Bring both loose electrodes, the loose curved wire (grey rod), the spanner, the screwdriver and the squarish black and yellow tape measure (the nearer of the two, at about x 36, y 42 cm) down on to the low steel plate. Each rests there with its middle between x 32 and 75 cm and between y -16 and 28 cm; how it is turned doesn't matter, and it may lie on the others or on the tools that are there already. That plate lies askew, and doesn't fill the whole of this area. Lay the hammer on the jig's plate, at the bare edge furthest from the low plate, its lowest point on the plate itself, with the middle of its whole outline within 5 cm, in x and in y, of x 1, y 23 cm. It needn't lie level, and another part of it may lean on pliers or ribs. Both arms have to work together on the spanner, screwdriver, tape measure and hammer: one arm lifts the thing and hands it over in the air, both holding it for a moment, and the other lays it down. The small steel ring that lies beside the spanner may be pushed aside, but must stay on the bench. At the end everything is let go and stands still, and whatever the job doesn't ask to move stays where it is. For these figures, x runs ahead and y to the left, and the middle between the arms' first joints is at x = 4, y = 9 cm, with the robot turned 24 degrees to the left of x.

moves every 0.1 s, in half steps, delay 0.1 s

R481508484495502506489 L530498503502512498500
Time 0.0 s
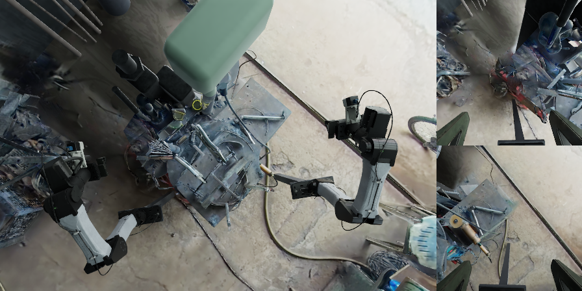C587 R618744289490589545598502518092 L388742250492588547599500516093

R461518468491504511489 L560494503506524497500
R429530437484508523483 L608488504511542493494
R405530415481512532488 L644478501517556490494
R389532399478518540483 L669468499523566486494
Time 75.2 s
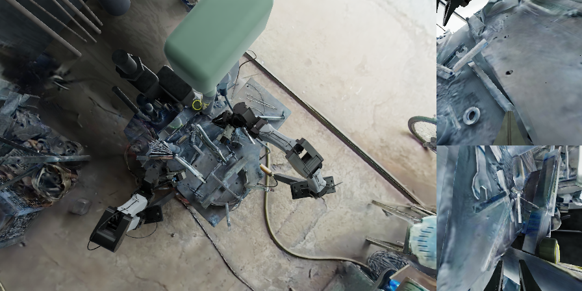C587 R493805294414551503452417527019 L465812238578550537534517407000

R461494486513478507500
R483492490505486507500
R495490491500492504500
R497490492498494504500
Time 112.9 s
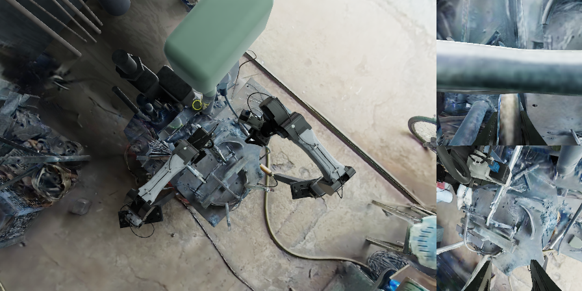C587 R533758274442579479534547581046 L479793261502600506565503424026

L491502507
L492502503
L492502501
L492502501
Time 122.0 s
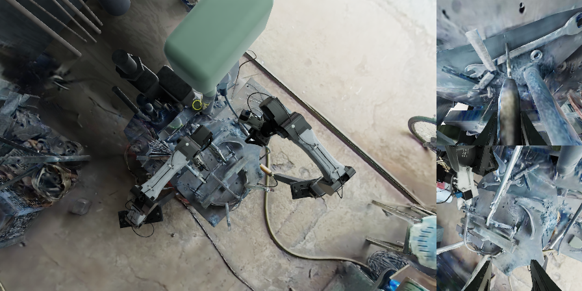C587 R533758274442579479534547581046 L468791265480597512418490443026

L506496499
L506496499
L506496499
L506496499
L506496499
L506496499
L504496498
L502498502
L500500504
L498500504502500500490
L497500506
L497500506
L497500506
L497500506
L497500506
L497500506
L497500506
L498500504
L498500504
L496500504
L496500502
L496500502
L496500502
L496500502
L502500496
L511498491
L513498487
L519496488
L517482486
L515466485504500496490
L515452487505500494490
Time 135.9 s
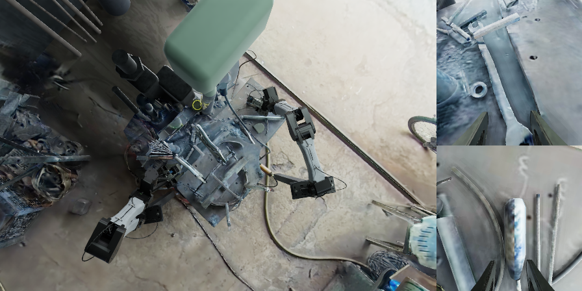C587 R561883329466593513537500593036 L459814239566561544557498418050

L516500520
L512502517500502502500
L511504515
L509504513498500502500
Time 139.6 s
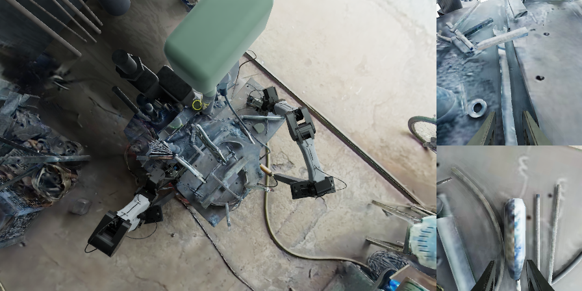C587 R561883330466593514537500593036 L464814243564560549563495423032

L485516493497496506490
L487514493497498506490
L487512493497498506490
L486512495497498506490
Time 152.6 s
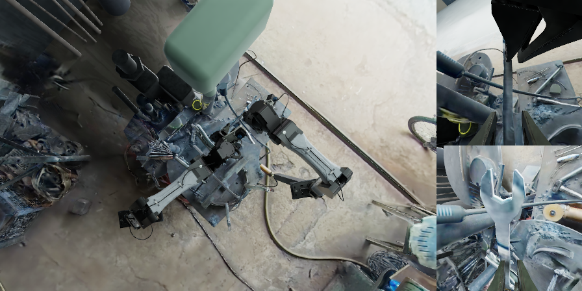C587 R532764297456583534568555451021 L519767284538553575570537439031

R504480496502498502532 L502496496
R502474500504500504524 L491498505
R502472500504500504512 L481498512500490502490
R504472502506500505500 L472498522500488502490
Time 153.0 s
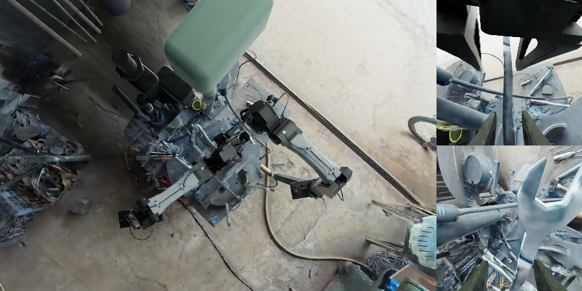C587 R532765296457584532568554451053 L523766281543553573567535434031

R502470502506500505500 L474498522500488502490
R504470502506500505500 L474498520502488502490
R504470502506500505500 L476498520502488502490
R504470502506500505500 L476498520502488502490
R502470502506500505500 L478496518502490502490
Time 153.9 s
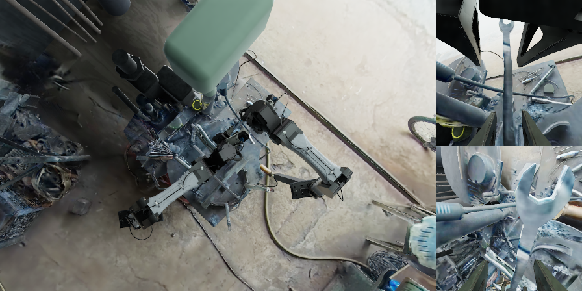C587 R532763297455583532568555451053 L522767282541554574568536436031

R506490499 L495496506
R506494499 L498496504
R504502498 L498496504
R502508500 L498496504
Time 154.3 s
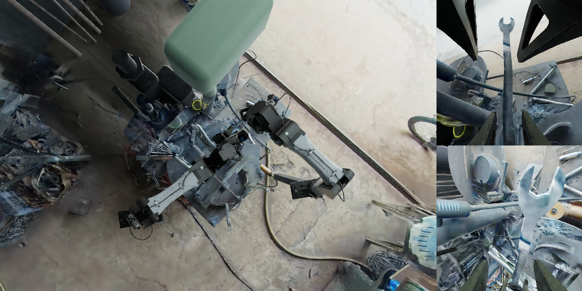C587 R532761296454582534567557452053 L521767282540554574568536436031

R502508500 L498496504
R502508500 L500498502
R502508502
R502506502
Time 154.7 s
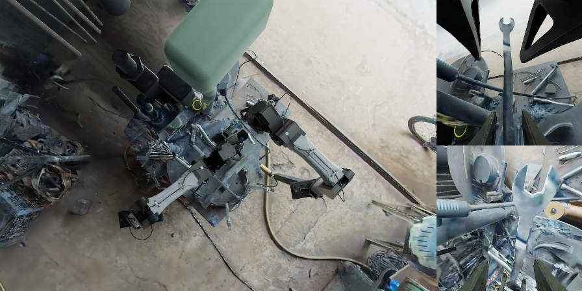C587 R532761296454582534567557452053 L521766283540554574569536437031

R502506502
R502506502
R500506500
R504512498498500498514
R510518497496502498514
R510522499494502495507
R508526497494500495500
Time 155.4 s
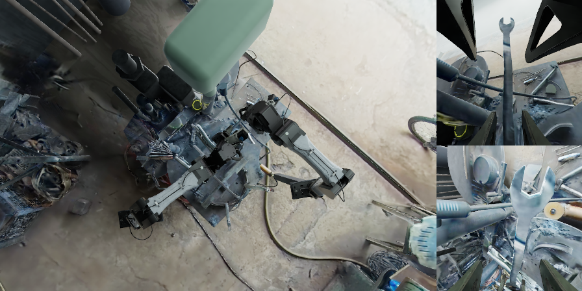C587 R532761296455583533568556452067 L521766283540554574569536437031

R504528500494500495500
R500534502494500495500
R496538504493500493500
R493544505493500493500
R491544507493500493500
R491542507493500493500
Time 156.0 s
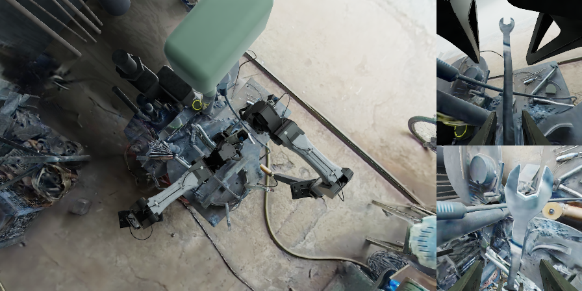C587 R532763296456584533568555452067 L521766283540554574569536437031

R493532505494500495500
R493526505494500495500
R496520504
R496520504
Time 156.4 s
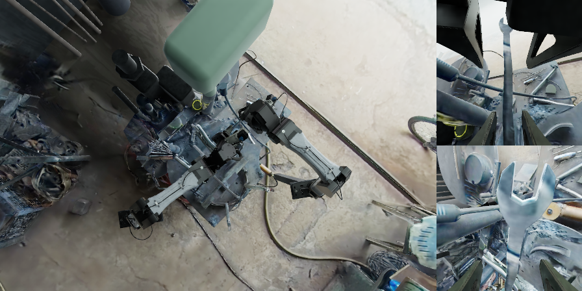C587 R532765297457585531569553451067 L521766283540554574569536437031

R495518506
R495516506
R496514504
R498506502
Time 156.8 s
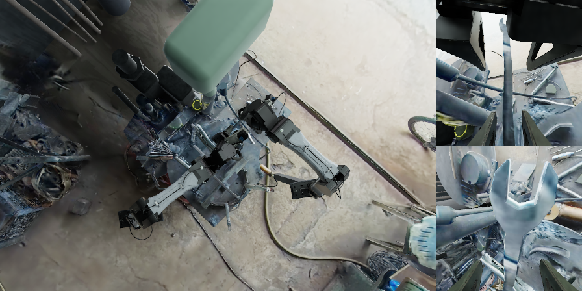C587 R532767297458586530570551450067 L521766283540554574569536437031

R498500502
hold
hold
hold
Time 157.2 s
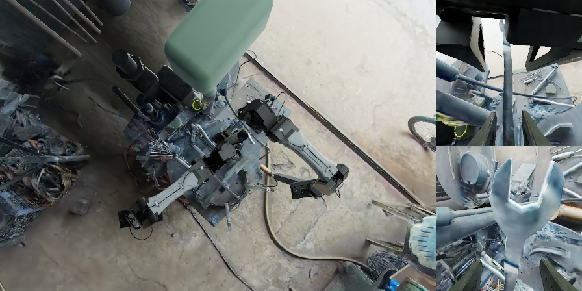C587 R531767297458586530570552450067 L521766283540554574569536437031

hold
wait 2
R500500500500500502460
R500500498500500502460
R500500498500500502467
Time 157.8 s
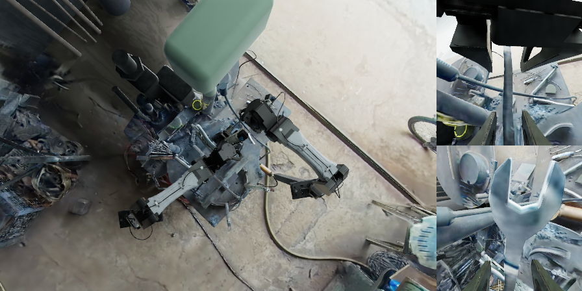C587 R531767297458586530570552450031 L521766283540554574569536437031

R500502498500500500483
R500502498500500500484
R500500498500500500484
hold
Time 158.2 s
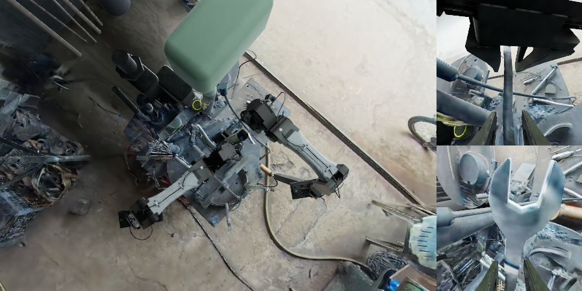C587 R531767297458586530569552450031 L521766283540554574569536437031

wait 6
L500500500500500500526
L500500500500500500526
L498500500500500500517
L498506500
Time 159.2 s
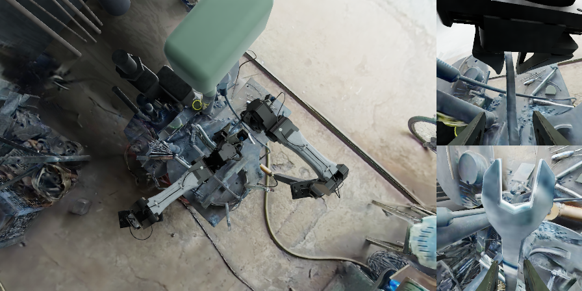C587 R531768297458586530570551450030 L521765283540553575569536437055

L491500487
L484492476
R512498501500494496490 L481484464496504500500
R522500502499490494490 L474480455492506497500
R538538522496474480490 L468476435482514494500
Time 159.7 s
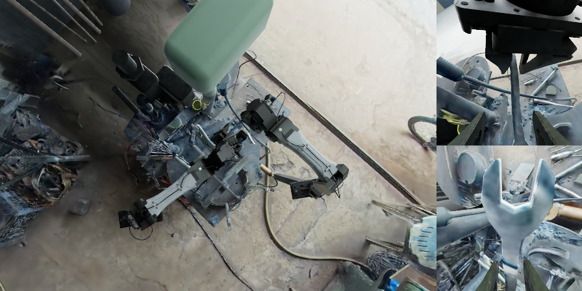C587 R533769296460587528572549451030 L519761281541552575570535438055

R548572543495458467490 L463478416470522493500
R556612563496442455490 L450470389459530490500
R558634574497430449490 L440460370453534488500
R562638574499422448490 L436458370451532485500
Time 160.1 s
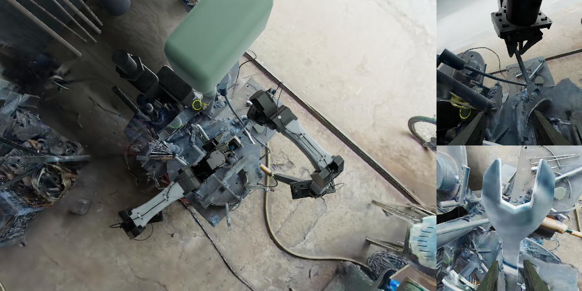C587 R543786303476596514590527465030 L510754266548562562562525426055

R561632576501416450490 L437460378453528486500
R561632576500416452490 L451480399457522488500
R563636576500416454490 L463494416463518491500
R565644574498418454490 L483510446472512495500
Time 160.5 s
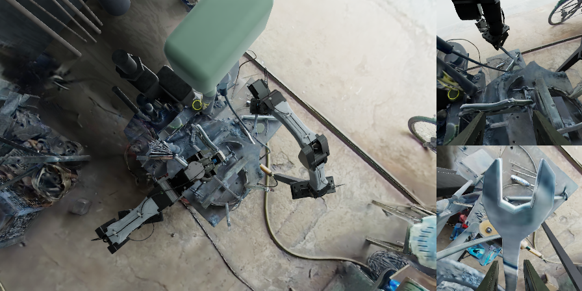C587 R551807312494600504600506498030 L501744252558568546555509417055

R566648572498418456490 L493518467480508498500
R563650574498418458490 L498520480484506499500
R561650576498418460490 L495520486488504501500
R559650576500420460490 L495520488488502501500
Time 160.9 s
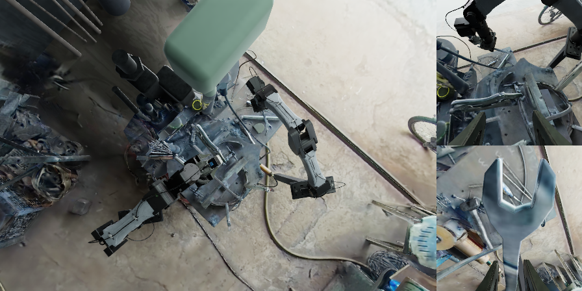C587 R561836322516599501589485542030 L500743248561569540552503415055

R558652574500420460490 L493520487490500501500
R554652569499422462490 L495518489492500501500
R552650567499424462490 L495516491494500501500
R545634554501436470490 L496508496
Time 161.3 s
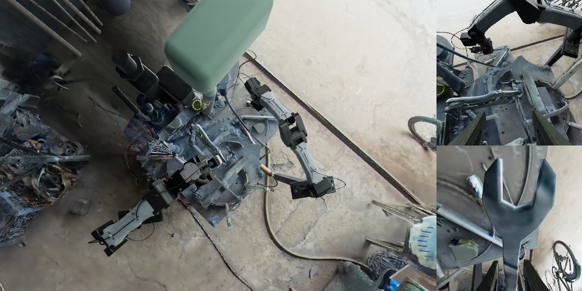C587 R567863332529595509563474573030 L500745247561570537552500414055

R540618544500448478490 L496504498
R529584531499466488490
R520562526498478496490
R512532519500488498490
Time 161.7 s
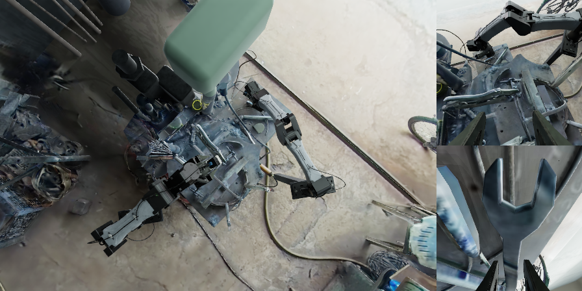C587 R571880335532594513544472585030 L499746246561571536552499414055

R509512515
R509504509502498498515
R509504507502500498515
R512506501498502498511
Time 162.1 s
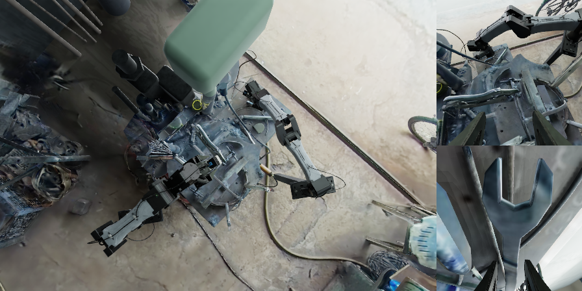C587 R571881337531594515542472586037 L499746246561571536552499414055

R512506501
R510508503
R511514495
R509514491
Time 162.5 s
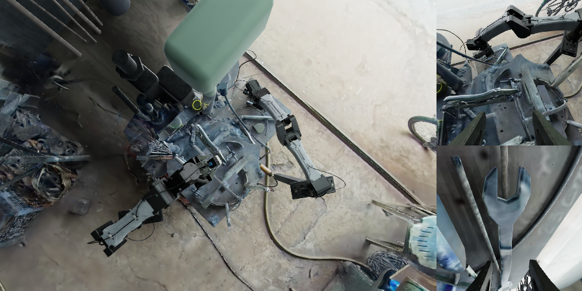C587 R571881339531594516542471586043 L499746246561571536552499414055

R507510495
R500500500
R498496504
R498496502
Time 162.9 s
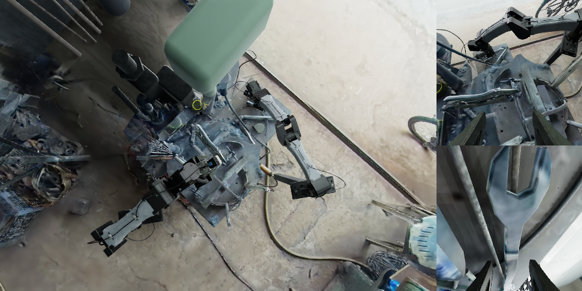C587 R572882338532594515542472586043 L499746246561571536552499414055

hold
hold
R502500496
R502500496
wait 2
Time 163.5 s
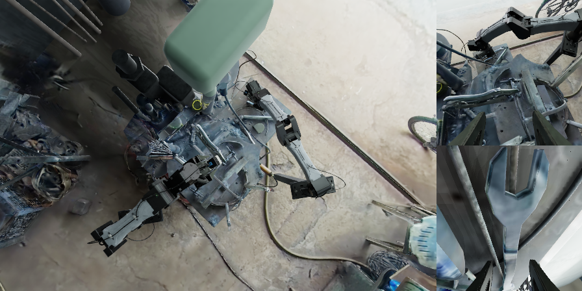C587 R573883337533594514542473587043 L499746246561571536552499414055

R498494504
R495492506
R495492506
R488478503
R480464498
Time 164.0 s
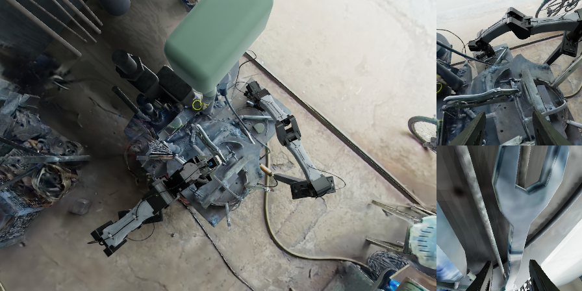C587 R573883336533593513542473587043 L499746246561571536552499414055

R474450498
R467436505508500503500
R454436500505506512500
R443444489500512518500
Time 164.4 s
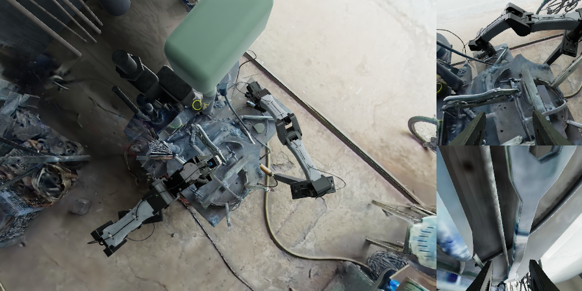C587 R574880334535593510542475587043 L499746246561571536552499414055

R420462456489526535500
R402476425476538548500
R381486401466546561500
R363488393462552569500
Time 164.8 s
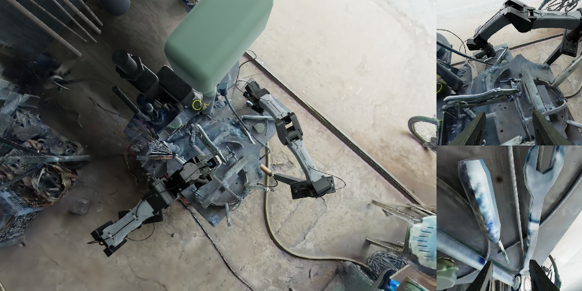C587 R567876327524597501555486582043 L499746246561571536552499414055

R361492399464550569500
R364492409468546565500
R386492425475536552500
R405490437480528540500
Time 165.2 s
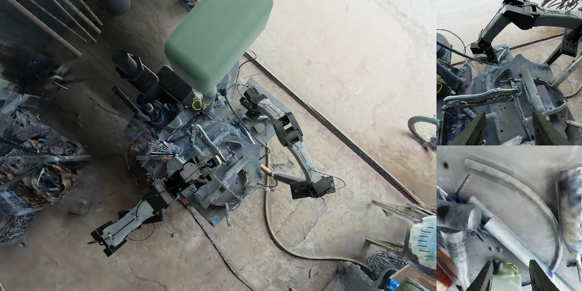C587 R551881311491598482574518565043 L499746246561571536552499414055

R429482463487518527500
R448476481490510519500
R458470496497506514500
R464472503499504512500
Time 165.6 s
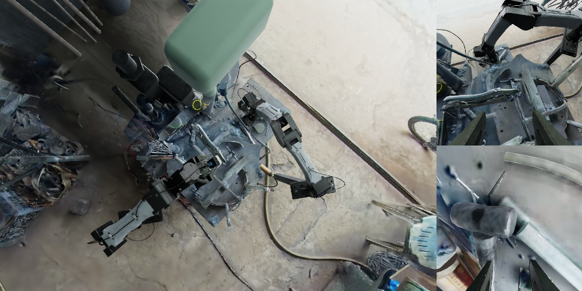C587 R547882306483596478577527558043 L499746246561571536552499414055

R466472503501502510500
R465472505501500510500
R470476503501500510500
R478484502501498508500
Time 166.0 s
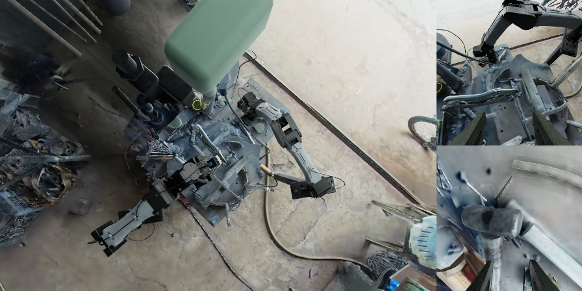C587 R544879306480595478577529557043 L499746246561571536552499414055

R488492501
hold
hold
hold
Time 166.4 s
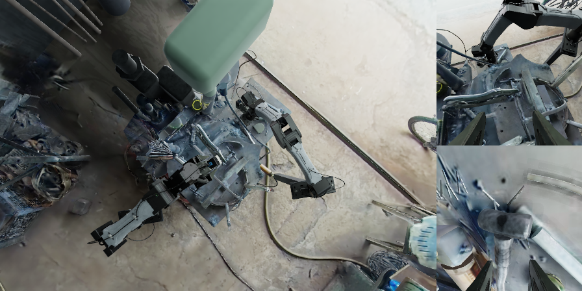C587 R542878306478595478576531557043 L499746246561571536552499414055

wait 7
R501514490505502494500
R498524482509504491500
R499530472511506485500
R501530472512508481500
R502526478514508481500
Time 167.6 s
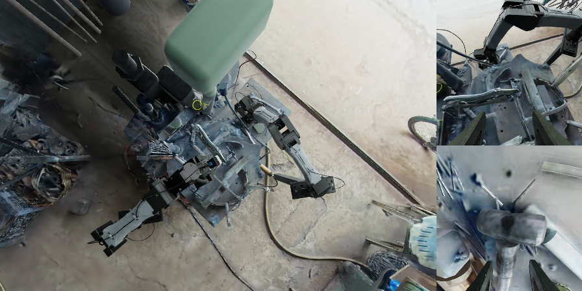C587 R541883301481597483577526559043 L499746246561571536552499414055

R503524484516510481500
R509514495511510485500
R510504503507508491500
R511504507505506492500
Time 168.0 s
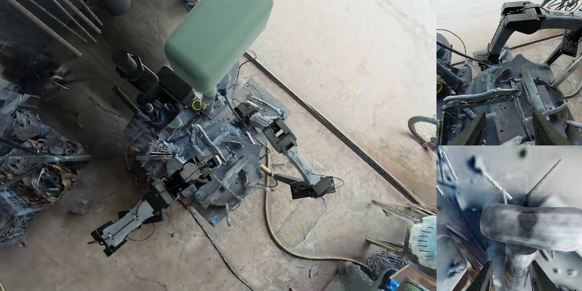C587 R540886298485598488579519559043 L499746246561571536552499414055

R511504507503506494500
R511504507503504494500
R511504507503504494500
R511502507503504494500
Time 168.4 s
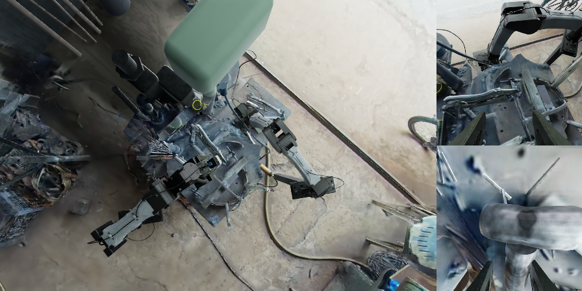C587 R540886298486598488579518558043 L499746246561571536552499414055

R510502505
R508502505
R506502503
hold
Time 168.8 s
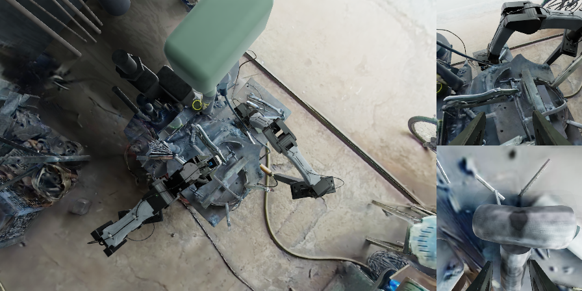C587 R541886299488599490580516557043 L499746246561571536552499414055

hold
hold
R500502500500500500465
R498502500500500500465
R498502498498500502483
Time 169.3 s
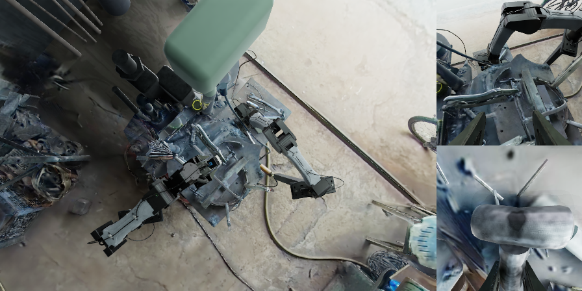C587 R541886299488599490581516557026 L499746246561571536552499414055

R498502500500498502483
R498502500500498502483
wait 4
R500486498
R500472498
R499460510502502504490
R498448524503508506490
R491436559512520517490
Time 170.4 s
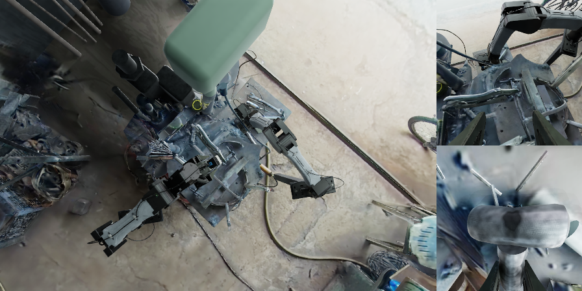C587 R542886298489599489581515557026 L499746246561571536552499414055

R483424593520530526490
R483398625531532535490
R485376643539530540490
R491350638541518536490
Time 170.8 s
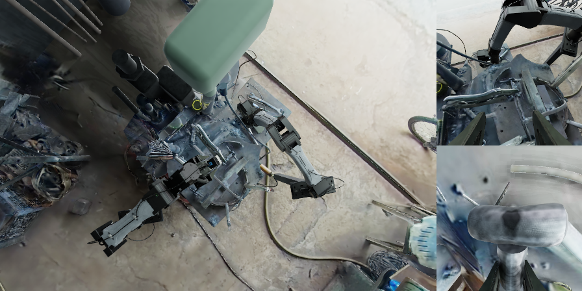C587 R543880310478597502585518549026 L499746246561571536552499414055

R497336622541508532490
R501324595535500529490
R501316576531494529490
R499308556523494532490
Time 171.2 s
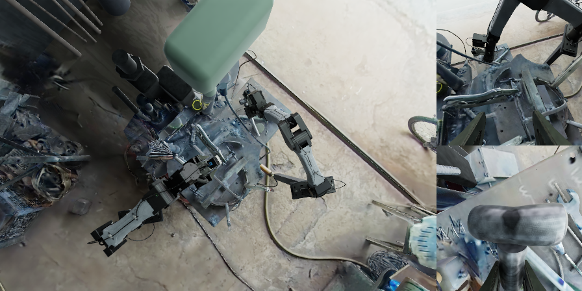C587 R547861324468593519585519548026 L499746246561571536552499414055

R494302546519494538490
R487298527510494543490
R485296511502496548490
R478298496495498556490 L494500495510510503500
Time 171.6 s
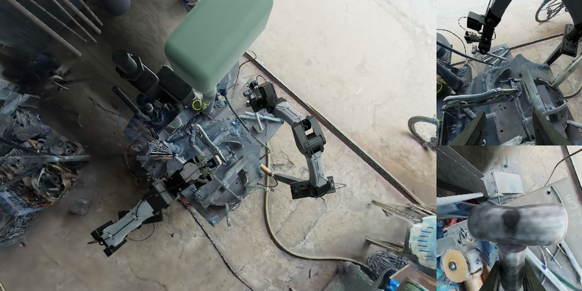C587 R549841329458588522583527549026 L499746246561571536552499414055

R471298485491500559490 L487498489522518506500
R465298471482502565490 L478494480539532510500
R461298460478502568490 L470484475551540511500
R454300450471500574490 L467480471561546514500
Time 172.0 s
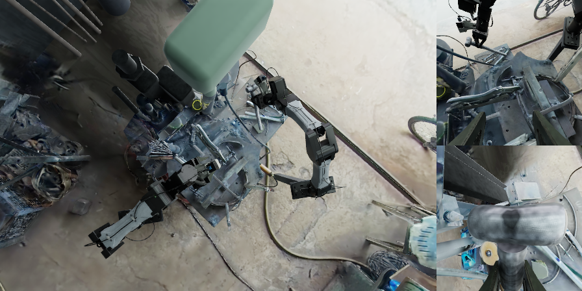C587 R547815326438577517575550545026 L496747244563568538542512410055

R453300439467498575490 L467482469565548516500
R445308421463494575490 L469488469565548518500
R438314406459490573490 L471492467567548518500
R429320393460486569490 L473490465567546516500
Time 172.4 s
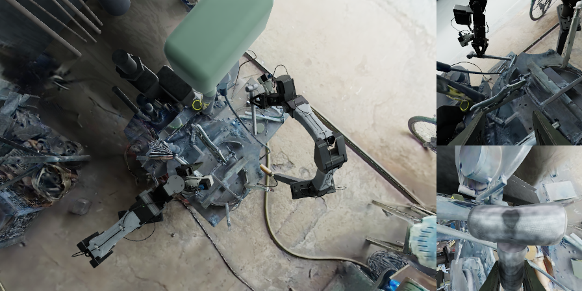C587 R542797320421561511560572535026 L491745240568559543523538410055

R426328383460482565490 L473490463567546516500
R420338364460476561490 L473490465569544516500
R421348356461474555490 L473490463569544516500
R427362353462472547490 L473492461569544516500
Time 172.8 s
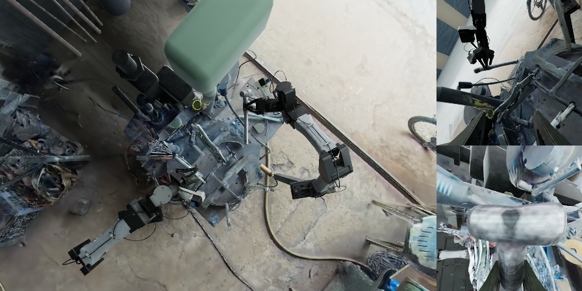C587 R531778308407537503537589527026 L485743236574548547503567426055

R431372353464472541490 L476490460569544514500
R433382357468472537490 L478490460569544512500
R433390359471474533490 L480492458569544512500
R434398363473474532490 L480494454569542510500
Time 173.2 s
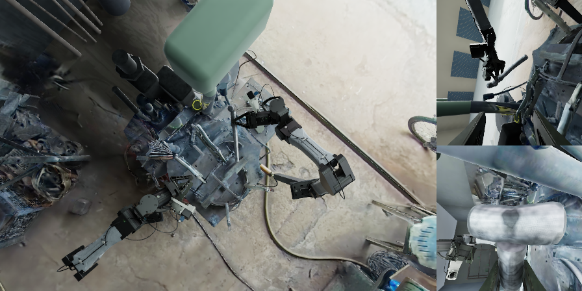C587 R515762286402514488512597520026 L479741230582533547486590459055

R434404367475476530490 L482494452567542510500
R433410373479480530490 L486494457560538507500
R433416379479484530490 L492494461552534507500
R430428385479486530490 L499500472534526505500
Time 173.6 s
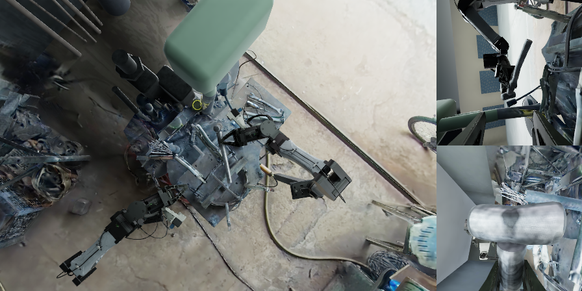C587 R504752266403498474494599516026 L475739226588523542480597489055

R425446393477488530490 L504502480518518504500
R422464406475488528490 L507502489508512503500
R419464414475490528490 L507504493504508502500
R432450435477494530490 L505504494502506500500
